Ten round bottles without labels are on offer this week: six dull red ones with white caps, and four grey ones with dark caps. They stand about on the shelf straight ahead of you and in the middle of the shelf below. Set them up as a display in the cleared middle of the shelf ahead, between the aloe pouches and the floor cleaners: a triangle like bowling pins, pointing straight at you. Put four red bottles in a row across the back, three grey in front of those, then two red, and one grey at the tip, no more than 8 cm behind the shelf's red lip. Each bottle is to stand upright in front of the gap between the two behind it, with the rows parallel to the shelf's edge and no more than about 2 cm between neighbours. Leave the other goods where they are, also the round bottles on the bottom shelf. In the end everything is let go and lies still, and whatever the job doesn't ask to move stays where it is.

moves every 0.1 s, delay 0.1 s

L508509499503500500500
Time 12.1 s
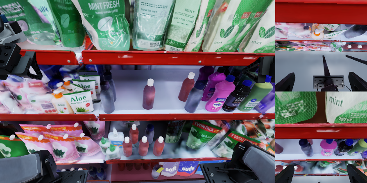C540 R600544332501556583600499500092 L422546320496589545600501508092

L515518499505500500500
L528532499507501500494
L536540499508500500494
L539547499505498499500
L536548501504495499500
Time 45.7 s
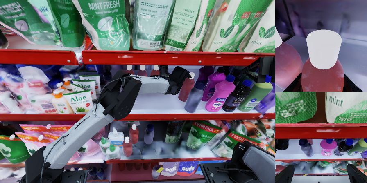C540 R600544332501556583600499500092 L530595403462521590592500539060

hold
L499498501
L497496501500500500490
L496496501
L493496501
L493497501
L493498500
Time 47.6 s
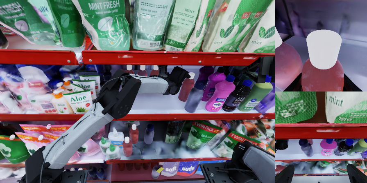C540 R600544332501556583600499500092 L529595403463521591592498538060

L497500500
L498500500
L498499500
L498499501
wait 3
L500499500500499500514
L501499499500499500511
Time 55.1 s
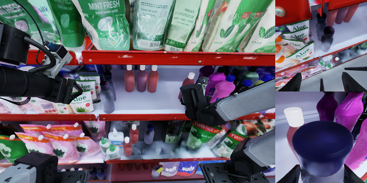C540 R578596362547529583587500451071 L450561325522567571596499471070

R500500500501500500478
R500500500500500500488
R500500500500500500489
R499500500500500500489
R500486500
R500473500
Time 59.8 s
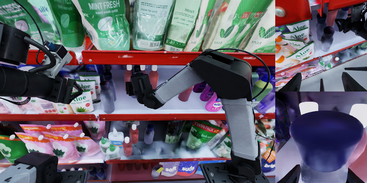C540 R501598387482529594598500519070 L450561325522567571596499471070

R508492463500504500500
R522485451502499501500
R537475446505495503500
R557475479507489503506
R564481511507484501506
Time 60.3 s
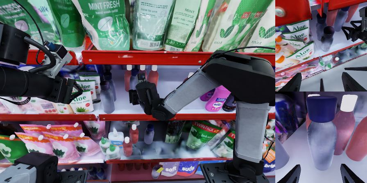C540 R507598371475529592597502526071 L450561325522567571596499471070

R564491529506481498500
R554496526505478496500
R537493515506475497500
R530490511507475498500
R522492505506478499500
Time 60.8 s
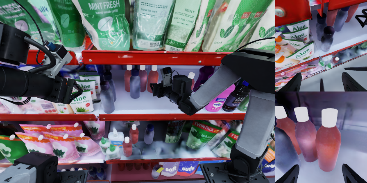C540 R533595386459522588591503542075 L450561325522567571596499471070

R518496502505482498500
R507500496503487498500
R502500495502492498500
R500498495502496498500
R504497498
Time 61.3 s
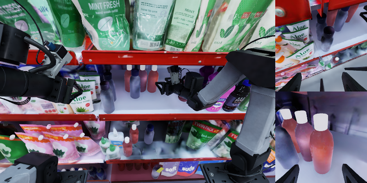C540 R538594388443519580581503558075 L450561325522567571596499471070

R506497500502502498500
R507497501502502498500
R507497501502503498500
R506498500501502499500
R504498499
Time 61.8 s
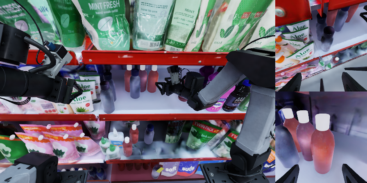C540 R538594388442519579581501559075 L450561325522567571596499471070

R503498499
R502497499
R501496500
R501496500
R501498500
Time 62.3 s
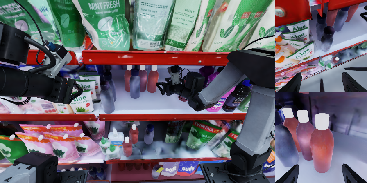C540 R539594388442519579581501559075 L450561325522567571596499471070

hold
hold
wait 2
R491502512
R482503523
R474503535
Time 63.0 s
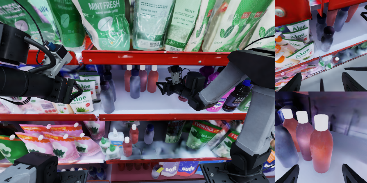C540 R539594390443519580582501558075 L450561325522567571596499471070

R471505539
R471506532
R474506526
R480505516
R486505510
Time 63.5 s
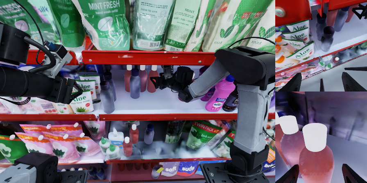C540 R531594401444518580582500557075 L450561325522567571596499471070

R490505506
R490505505
R490505505500500501495
R493505503500500500495
R495503501
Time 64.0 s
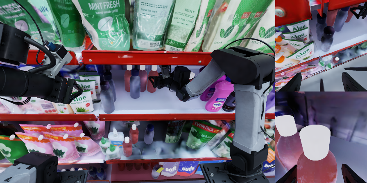C540 R529596402444519580582500557071 L450561325522567571596499471070

R498499501
R498497501
R498499500
hold
hold
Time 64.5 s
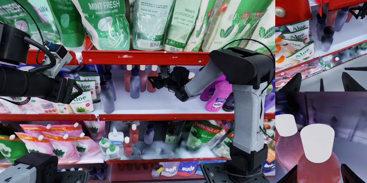C540 R529596403444518581582500557071 L450561325522567571596499471070

hold
hold
hold
R500500499500500501477
R500500499500500500477
R501501500499500500488
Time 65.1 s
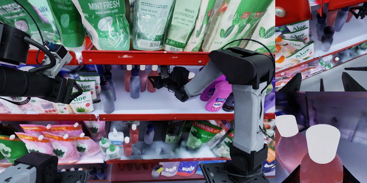C540 R528595403444518581582500557061 L450561325522567571596499471070

R501501500499500500489
R501501500499500500489
R501485500
R501469500
R509468485501503501490
R517469472504506502490
R519477472506514503490
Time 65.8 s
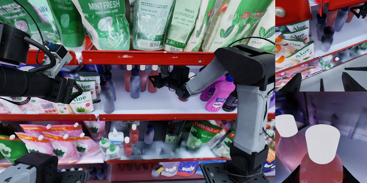C540 R531595399446524580583501555060 L450561325522567571596499471070

R516483480507520503490
R505483506507516503490
R499483527505509502490
R497485533505505502490
R495488529505503502490
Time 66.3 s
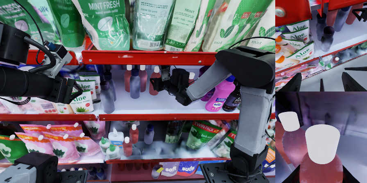C540 R529595399456522587589500545060 L450561325522567571596499471070

R500494517504502502490
R503499510504502502490
R505500506503502501490
R505500505
R506499504
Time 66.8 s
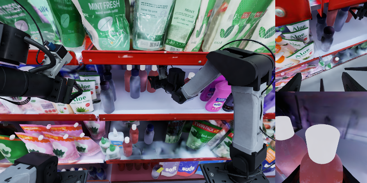C540 R528595402456519588590501544060 L450561325522567571596499471070

R506499504
R506499504
R506499504
R506499504
R505499504
R505499504
R504499503
R503499502
R502499501
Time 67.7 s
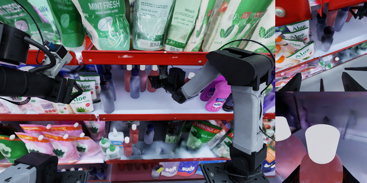C540 R529595403457518588590501544060 L450561325522567571596499471070

hold
hold
R501499500500500500514
R501500500500500500510
R502499494500500500506
R502499488
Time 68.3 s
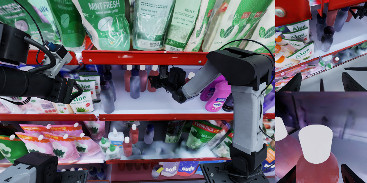C540 R530595404458518589591500542071 L450561325522567571596499471070

R508499476
R513498464500498500500
R521495445499500500508
R525490431499503500508
R529491434497515500512
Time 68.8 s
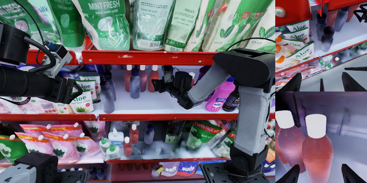C540 R539595390461519590592500540077 L450561325522567571596499471070

R531492443496526501509
R533499455495532501500
R543502462496537501500
R550503469498539502500
R553503471499539502500
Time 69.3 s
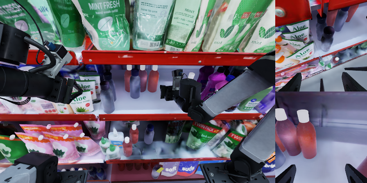C540 R550593374496525597600499504086 L450561325522567571596499471070

R552503475501537502500
R549502477502534503500
R541501480503528502500
R533497483505522503500
R518495488505513504500
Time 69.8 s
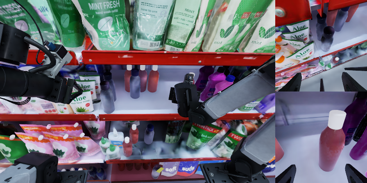C540 R567595368537525589593496463086 L450561325522567571596499471070

R508495492504507503500
R502496494503502503500
R498496496502500503500
R497497496
R496497496501498502500
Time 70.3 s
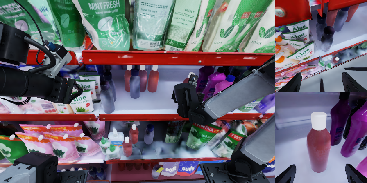C540 R570595367543524587590499456086 L450561325522567571596499471070

R496498497
R497501497
R498502498
R500502498
R500503498
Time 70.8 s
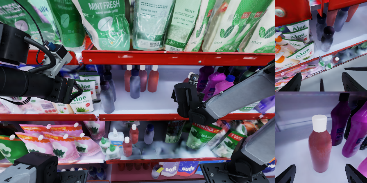C540 R569593367542523588590501457086 L450561325522567571596499471070

R501503498
R501503498
R501503499
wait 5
R504502514
R509504527
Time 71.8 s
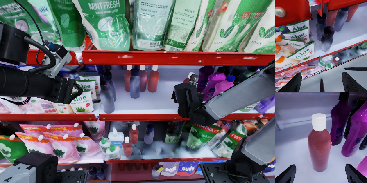C540 R569594366541523588590501457086 L450561325522567571596499471070

R514508537
R514507543497498498500
R508501541499497499500
R505499536500496499500
R501498525500496499500
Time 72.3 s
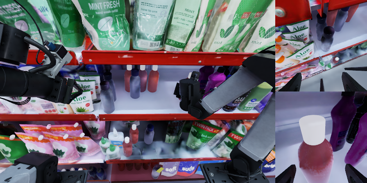C540 R575596379542524588590502456086 L450561325522567571596499471070

R499498517
R497497512
R498496511
R500496510501501500484
R500496510501501500484
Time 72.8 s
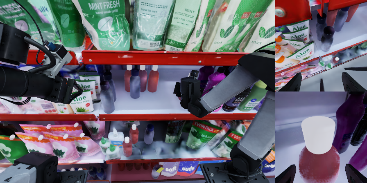C540 R575597381540525588591500459082 L450561325522567571596499471070

R501497507501501500492
R501500504
hold
hold
hold
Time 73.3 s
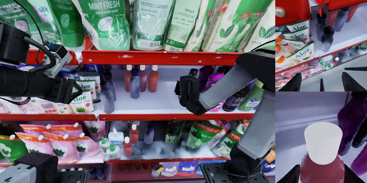C540 R575596383540524588591500458071 L450561325522567571596499471070

hold
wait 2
R500500500500500500478
R500500500500500500478
R500500500500500500488
R499500500500499500489
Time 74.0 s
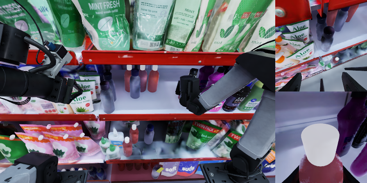C540 R575596383541524588591500458060 L450561325522567571596499471070

R499500500500499500489
R499484500
R500469500
R493463492502496501490
R487459485508492502490
R482465490510484503490
R480481493507476501490
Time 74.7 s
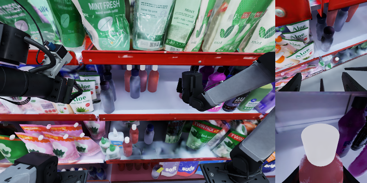C540 R573588381534524591594501465060 L450561325522567571596499471070

R476494499503470499490
R473497502501466498490
R471493506502464499490
R467490508503462500490
R463490510503460501490
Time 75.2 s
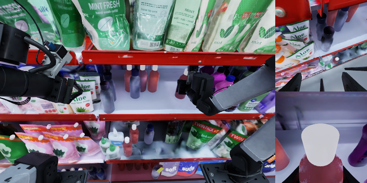C540 R567590383502525597600500498060 L450561325522567571596499471070

R459494513502458500490
R455494528503464501490
R452487541506469502490
R456483543507480502490
R466482539507489502490
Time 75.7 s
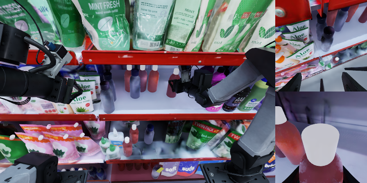C540 R554595396462528588592502539060 L450561325522567571596499471070

R476486528506495501490
R482488522506497501490
R485493511505498501490
R489499505504498501490
R491499501503498501490
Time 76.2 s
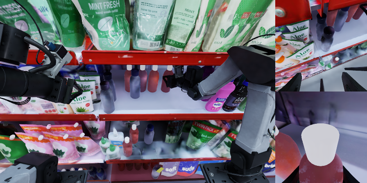C540 R551596404460525588591501541060 L450561325522567571596499471070

R492499500
R492498500
R492498500
R492498500
R493498499
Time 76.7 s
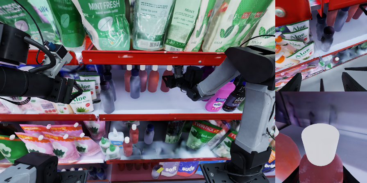C540 R550596404460524588591501541060 L450561325522567571596499471070

R494498499
R496498499
R498498499
hold
hold
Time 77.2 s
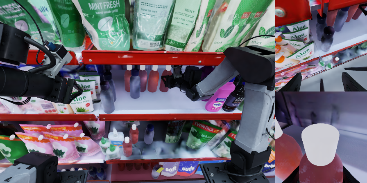C540 R549596404459524588591501542060 L450561325522567571596499471070

hold
R500499500501500500514
R500498500501500500510
R503499495500500500506
R507501489
R515500478
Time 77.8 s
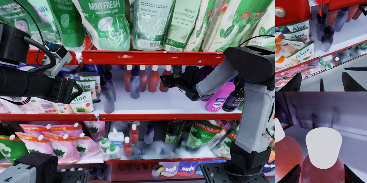C540 R548595404458522588590500543070 L450561325522567571596499471070

R523500468
R522498446499501500508
R521498431499501500508
R489500432499500500513
R457503443500499500509
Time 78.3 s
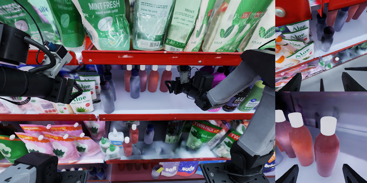C540 R552592384456521587589500545082 L450561325522567571596499471070

R438508453499499500500
R445511461498503500500
R452511468498506500500
R453513472498507500500
R449510475499507501500
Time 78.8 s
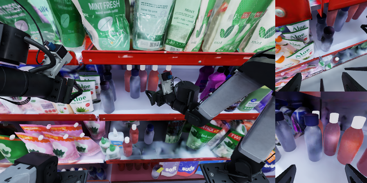C540 R519593363444519581582500557086 L450561325522567571596499471070

R447504477501507502500
R446503477501506502500
R447504477501506502500
R451505478501506501500
R456508479501506500500
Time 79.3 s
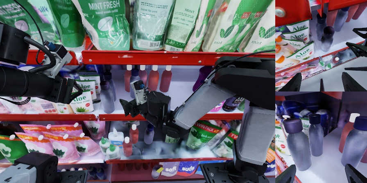C540 R492591350440514578579501561086 L450561325522567571596499471070

R467508485500506500500
R476509490500506499500
R491509499499506499500
R501510503499506498500
R507510506499506498500
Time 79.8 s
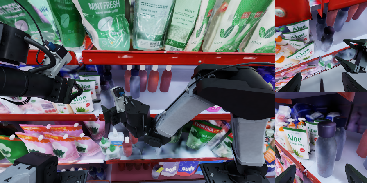C540 R477591342439511579579502561086 L450561325522567571596499471070

R507510506499505498500
R506511505499504498500
R506510504499503498500
R505508503499503498500
R505504503
